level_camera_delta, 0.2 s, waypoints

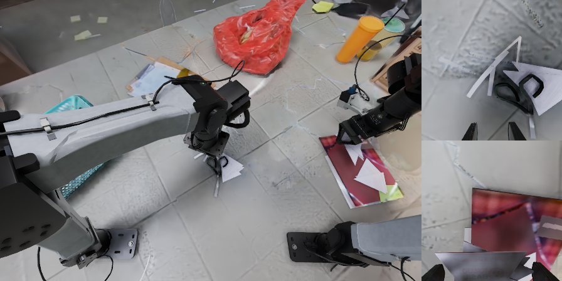R 425 460 230, 3 100 0, 95 -3 32, 79. L -8 469 195, 1 100 9, 92 3 -40, 30. Camera 558, 0 90 43, 100 0 0

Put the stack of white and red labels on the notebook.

R537528505497502503496 L515500461493479500501
